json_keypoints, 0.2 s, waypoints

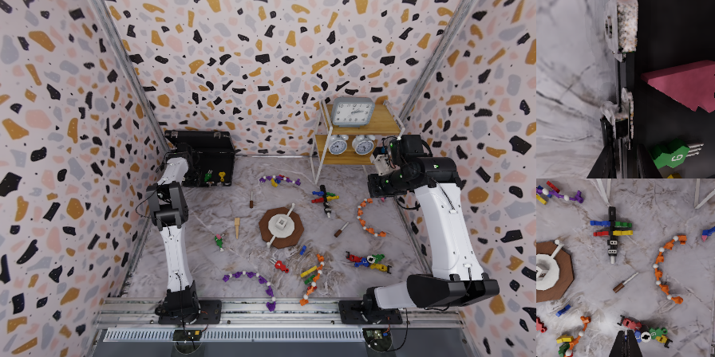R 294 -285 315, 44 5 -90, 8 -100 -2, 0. L 539 386 31, 30 -1 -96, 96 -2 30, 22. Camera -129 62 879, 64 -2 -77, 0 -100 2
{"right": {"points": [241.1, -290.9, 422.6, 292.7, -274.7, 315.1, 294.3, -294.7, 314.7]}, "left": {"points": [503.2, 386.7, 145.6, 558.6, 385.7, 37.2, 518.8, 386.4, 24.9]}}

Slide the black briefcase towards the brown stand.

{"right": {"points": [241.7, -291.8, 423.5, 292.8, -275.6, 315.6, 294.3, -295.6, 315.2]}, "left": {"points": [503.2, 387.0, 145.3, 554.5, 384.8, 35.5, 522.3, 385.5, 25.6]}}
